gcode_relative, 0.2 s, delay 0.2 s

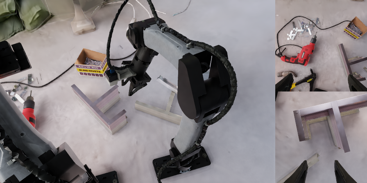R 271 -38 155, -11 44 -89, 96 28 2, 50. L 255 267 362, 53 14 -84, 23 -97 -1, 93. Camera -123 31 712, 55 -15 -82, -26 -96 0

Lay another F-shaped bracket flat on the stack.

T1 G91 G1 X-12.3 Y-24.9 Z5.3 A-2.0 B-2.7 C-7.2 S49.6
T2 G91 G1 X-0.2 Y-0.3 Z0.0
